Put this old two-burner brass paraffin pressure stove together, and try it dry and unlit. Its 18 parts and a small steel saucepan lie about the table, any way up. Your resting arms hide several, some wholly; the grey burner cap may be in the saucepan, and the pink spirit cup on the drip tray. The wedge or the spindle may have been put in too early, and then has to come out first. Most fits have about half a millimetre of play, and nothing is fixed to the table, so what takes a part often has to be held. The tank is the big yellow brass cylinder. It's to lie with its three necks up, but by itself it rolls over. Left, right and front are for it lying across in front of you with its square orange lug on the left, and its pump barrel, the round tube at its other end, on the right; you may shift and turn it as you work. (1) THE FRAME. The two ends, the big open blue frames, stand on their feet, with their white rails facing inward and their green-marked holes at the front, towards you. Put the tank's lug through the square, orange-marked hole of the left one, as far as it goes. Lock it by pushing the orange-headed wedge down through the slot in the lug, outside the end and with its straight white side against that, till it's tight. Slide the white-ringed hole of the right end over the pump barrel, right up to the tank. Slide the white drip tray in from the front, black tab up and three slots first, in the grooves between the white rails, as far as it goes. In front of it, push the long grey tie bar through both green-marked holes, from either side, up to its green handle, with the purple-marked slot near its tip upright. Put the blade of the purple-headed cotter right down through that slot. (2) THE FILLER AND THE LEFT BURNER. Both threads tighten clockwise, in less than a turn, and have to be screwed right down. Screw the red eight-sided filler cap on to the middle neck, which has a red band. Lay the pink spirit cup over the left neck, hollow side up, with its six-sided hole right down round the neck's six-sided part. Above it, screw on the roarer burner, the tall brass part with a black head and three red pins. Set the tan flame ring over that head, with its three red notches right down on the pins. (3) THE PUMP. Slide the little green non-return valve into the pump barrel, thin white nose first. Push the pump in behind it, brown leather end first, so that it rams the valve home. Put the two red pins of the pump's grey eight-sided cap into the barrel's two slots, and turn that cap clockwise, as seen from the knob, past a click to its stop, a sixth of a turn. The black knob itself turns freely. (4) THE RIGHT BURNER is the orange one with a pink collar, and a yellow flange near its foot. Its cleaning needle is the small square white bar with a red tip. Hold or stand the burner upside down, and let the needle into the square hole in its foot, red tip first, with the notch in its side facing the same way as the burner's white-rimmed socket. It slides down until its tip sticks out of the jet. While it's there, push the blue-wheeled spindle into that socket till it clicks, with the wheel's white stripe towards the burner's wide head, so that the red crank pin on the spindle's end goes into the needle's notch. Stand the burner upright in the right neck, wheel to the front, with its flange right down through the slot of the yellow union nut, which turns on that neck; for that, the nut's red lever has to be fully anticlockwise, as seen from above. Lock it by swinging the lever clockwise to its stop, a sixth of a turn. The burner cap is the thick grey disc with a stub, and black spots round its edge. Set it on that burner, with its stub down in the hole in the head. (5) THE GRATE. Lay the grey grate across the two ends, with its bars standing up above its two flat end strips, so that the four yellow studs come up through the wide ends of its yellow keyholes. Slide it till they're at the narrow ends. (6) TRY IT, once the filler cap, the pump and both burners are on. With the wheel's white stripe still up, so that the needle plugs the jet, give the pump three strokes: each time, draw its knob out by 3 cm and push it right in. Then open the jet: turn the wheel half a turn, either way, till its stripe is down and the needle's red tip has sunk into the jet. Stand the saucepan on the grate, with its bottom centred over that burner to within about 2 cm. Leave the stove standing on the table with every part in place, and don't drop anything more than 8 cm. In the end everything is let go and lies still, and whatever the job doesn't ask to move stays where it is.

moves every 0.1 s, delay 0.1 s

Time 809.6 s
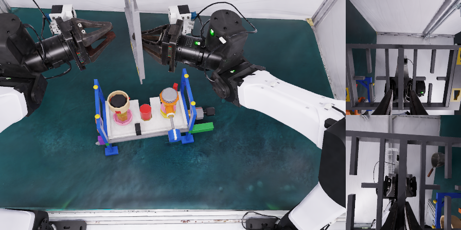C563 R487610351403502526502600499011 L475610355586499552499400500021

R486459495497507489490 L487506513501489511500
R488450487500508485490 L483507516503486515500
R494456481501510480490 L480508518503484519500
R500476477499511475490 L476511516503484522500
R505494474498511471490 L474514514502484524500
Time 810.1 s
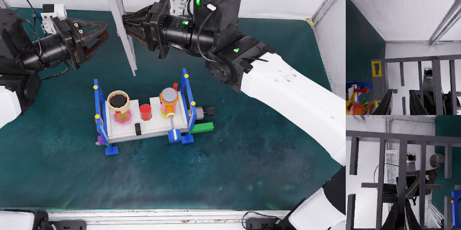C563 R481595347407517533516599497011 L471612358579509561512401499021

R512511474498510469490 L472518510500485526500
R517517474499509467490 L472519506499487528500
R522519474501507467490 L472520501498489529500
R523515474504505468490 L472520498497490530500
R524517476505503469490 L472521493496492530500
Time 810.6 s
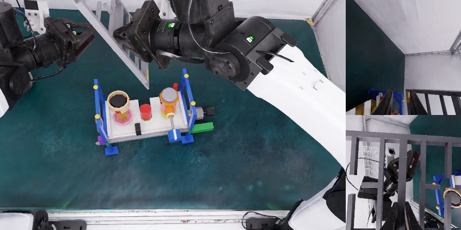C563 R482595336421546540548587494011 L462617360562530572540408503021

R525521477505502469490 L471521490495494530500
R526523480506501469490 L470520486494496530500
R525525481506501468490 L471519483493498531500
R524526484506500468490 L472518479492500531500
R523527486507499468490 L472517476491501531500
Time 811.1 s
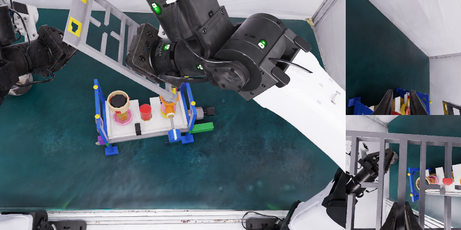C563 R489600326440567544574567499011 L452623355545551573567426511021

R522530489506498468490 L471517472490502530500
R522532490506497468490 L471516470490504529500
R519531493507496468490 L472515467489505529500
R518532494507495468490 L473513465488506529500
R514535496507495468490 L474511463487508528500
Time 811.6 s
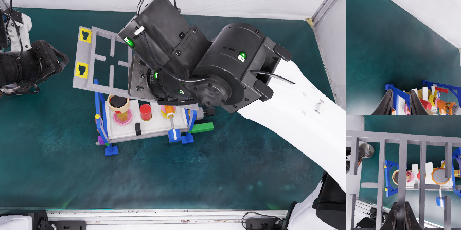C563 R495609320462580546592539508011 L443628345528570566586452514021

R511539498507495468490 L473510462486509527500
R506543502505496472490 L476508464486509524500
R504543505504497477490 L479507467487508521500
R504540507503498481490 L483505472489507517500
R503535506502499485490 L486504476490506514500
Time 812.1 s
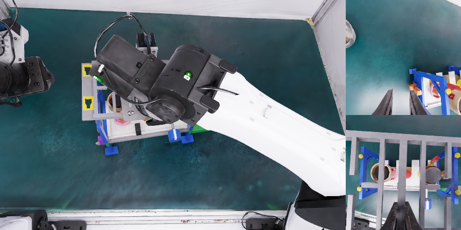C563 R495622318483586548598510517011 L436630334514583554597477510021

R500525506503499489490 L488502482492504511500
R500516504503500492490 L489501483493504511500
R502511503502500493490 L489500483493504510500
R503508503502500494490 L490499483494504510500
R504508503502501494490 L490498485494504509500
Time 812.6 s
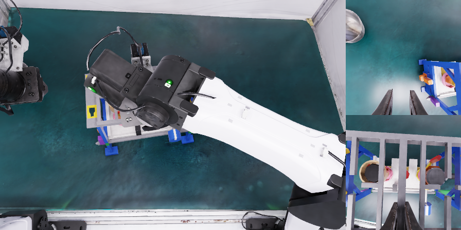C563 R494628319488587548598504518011 L433631328508588547599488506021

R504508503502501494490 L491498486494504508500
R504509503501501494490 L491498487494504508500
R504508502501501494490 L491499487494504508500
R504506500500500495490 L492499488495503507500
R504501499 L493498490496502506500
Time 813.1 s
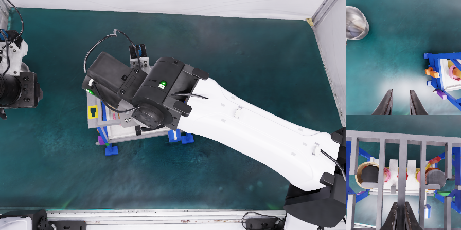C563 R494630320491586550598500518011 L431631325504590543600494502021

R503498499 L494498493497501505500
R502498499 L495498495497501504500
R500497500 L496498496497501503500
R499497500 L496498496497501503500
R499497500 L496498496498501503500
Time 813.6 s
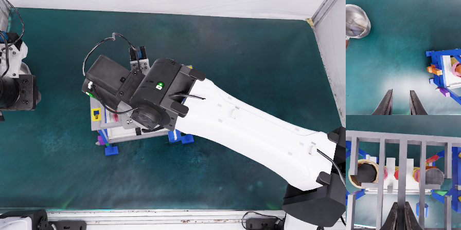C563 R496631320493587549598497518011 L431631323503591542600496501021

R499498500 L497500497498500503500
L498502498
hold
hold
hold
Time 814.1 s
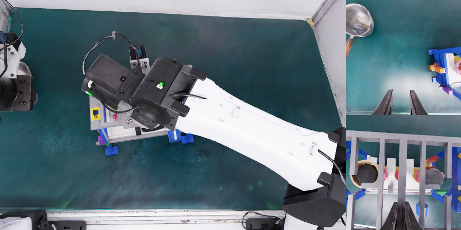C563 R496630320493587550598497518011 L430630322500591541600499502021

hold
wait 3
R499503500
R499506500
R499506500
R498509500500500501490
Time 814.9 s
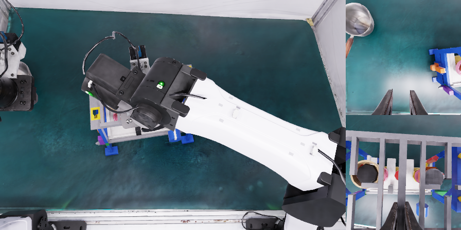C563 R495630320493587550598498518011 L429630323500592540600500502021

R499511499
R499511499
R499505499
R498500499501500503490
R499498499501500503490
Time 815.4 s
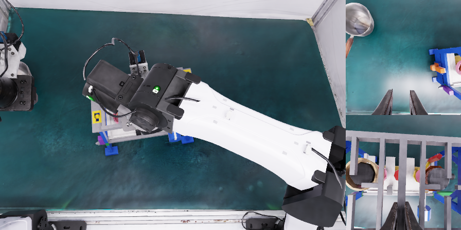C563 R495634320494587549598497518011 L429630323500592540600500502021

R500499499
R501498498
R501497498
R501496498
R501496499
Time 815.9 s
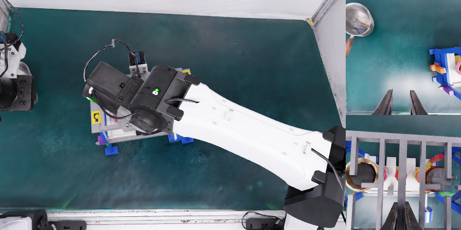C563 R495635320493587550598497518011 L429630323500592540600500502021

R500497499
hold
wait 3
R500502500
R500504500
R500506500
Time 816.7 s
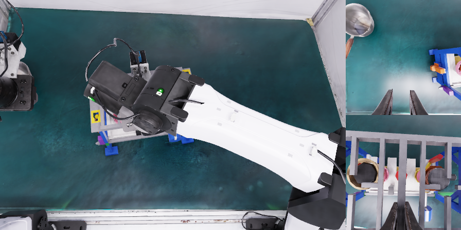C563 R495634320492586550598499518011 L429630323500592540600500502021

R500506501
R499504501
R500504501
R500504501
R499504501
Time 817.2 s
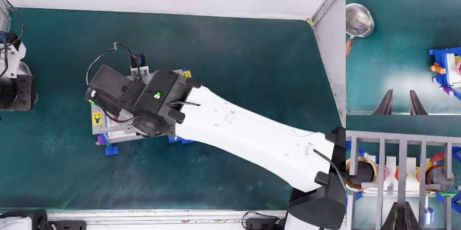C563 R495636320493586550598498518011 L429630323500592540600500502021

hold
hold
hold
hold
hold
R499500500
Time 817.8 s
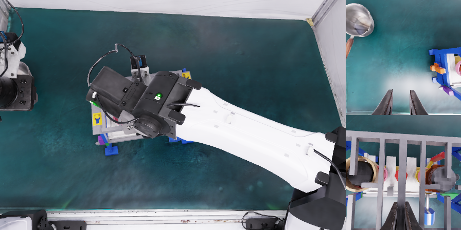C563 R495637320492586550598498518011 L429630323500592540600500502021

R500500500500500500514
R500500500500500500509
R500500500500500500507
R502500499
R503501498
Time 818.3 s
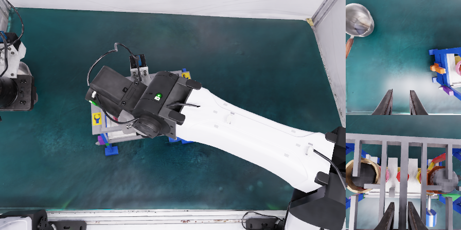C563 R494637320491586551598500518020 L429630323500592540600500502021

R503501499
R503501498
R502497498
R503493497
R502482496
R501472495
R500478496
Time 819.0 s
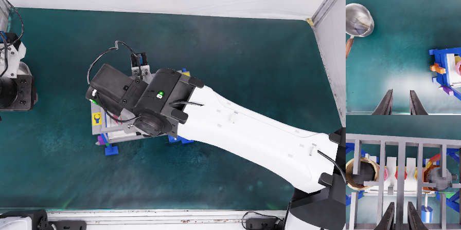C563 R495633320491586551598500518020 L429630323500592540600500502021

R501493496499500497500
R503506497498501495500
R501507499498501496500
R498507500
R497507501
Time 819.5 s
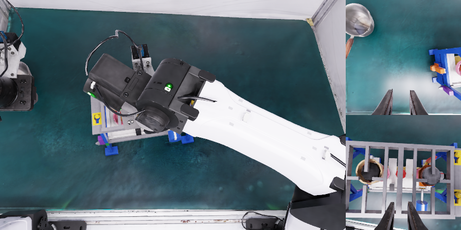C563 R496627319490586551598500518020 L429630323500592540600500502021

R497508501
R497507501
R498503500
hold
R500498500
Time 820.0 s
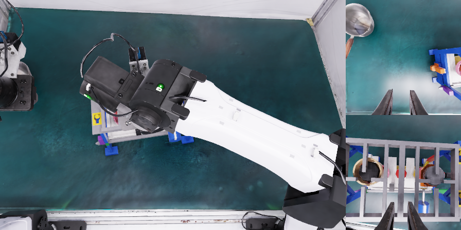C563 R495630319493587550598498518020 L429630323500592540600500502021

hold
hold
hold
R500493490509500501488
R500488478517500501488
R501489468524500503486
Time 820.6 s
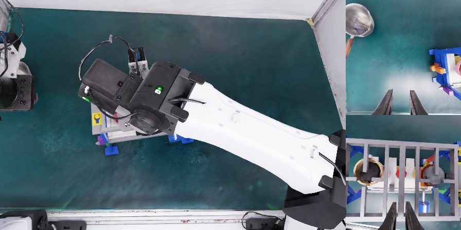C563 R495630317494585552598496518010 L429630323500592540600500502021

R502484470526501508493
R503483486522504510500
R504489497518505511500
R503496500514505510500
R506502498512503508500
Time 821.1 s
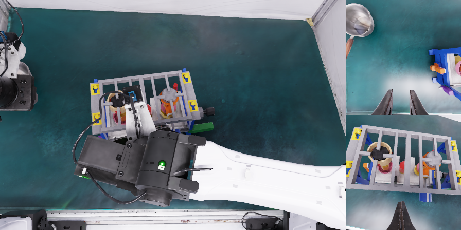C563 R496630305490570570598493520000 L429630323500592540600500502021

R503499495510502508500
R502497496509501508500
R502495498508502508500
R503497498507502507500
R504497498506501506500
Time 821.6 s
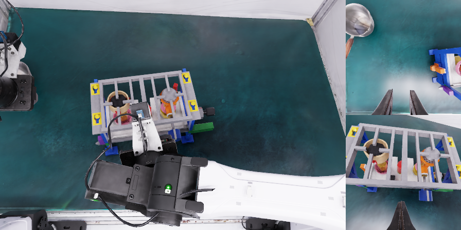C563 R497634303489563577598495519000 L429630323500592540600500502021

R505498497506501506500
R504496498505501506500
R503494500504501505500
R502493502503501505500
R503493502502501504500
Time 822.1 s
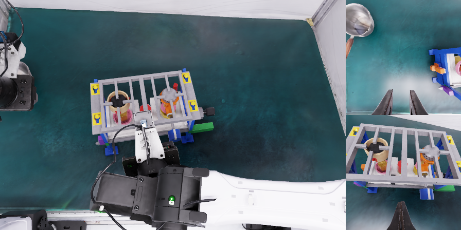C563 R497635302487559580598497519000 L429630323500592540600500502021

R504494501501501503500
R504494501501501503500
R503495501
R502497501
hold
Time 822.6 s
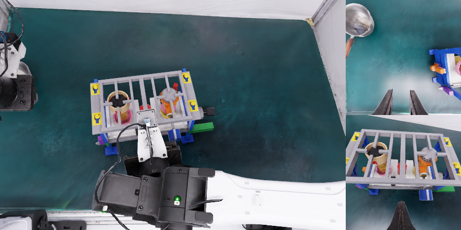C563 R498633302486558580598500518000 L429630323500592540600500502021

hold
hold
R499504510
R497507519
R495508522501499499500
R494507522
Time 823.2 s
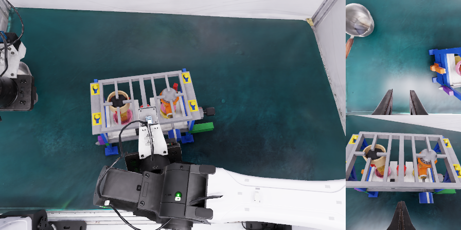C563 R498634305486557581599500516000 L429630323500592540600500502021

R491505514500497499500
R491504510500497499500
R491504509499497499500
R492505509499497499500
R493506509499497498500
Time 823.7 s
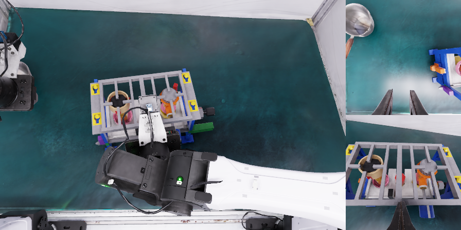C563 R498633311486554583599501516000 L429630323500592540600500502021

R492507509499497498500
R493507509498497498500
R493508509498498498500
R493509506498498498500
R492509503498497498500
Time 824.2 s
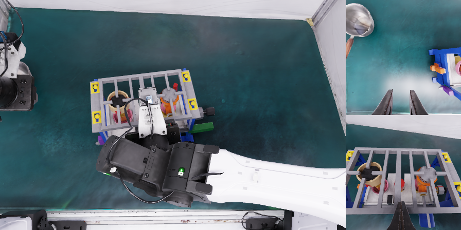C563 R497632314486553584599501516000 L429630323500592540600500502021

R493512495496497498500
R495514489495497497500
R496512485495497497500
R498510483495498497500
R498508483495498497500
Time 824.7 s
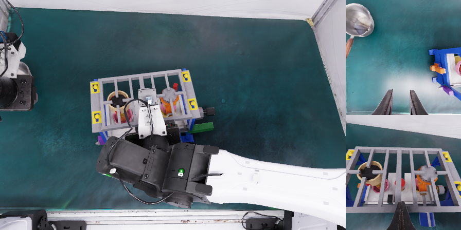C563 R497632313486553583599501516000 L429630323500592540600500502021

R499505486496498497500
R499503488496499498500
R498499489497499499500
R498497488
R497496490
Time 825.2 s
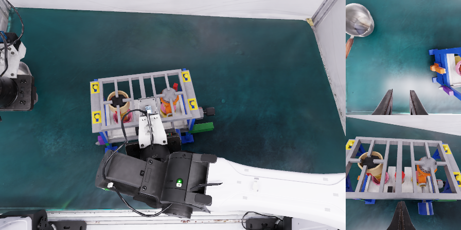C563 R498634309486556582599499517000 L429630323500592540600500502021

R498497493
R498496496
R497496498
R497496498
R496496498
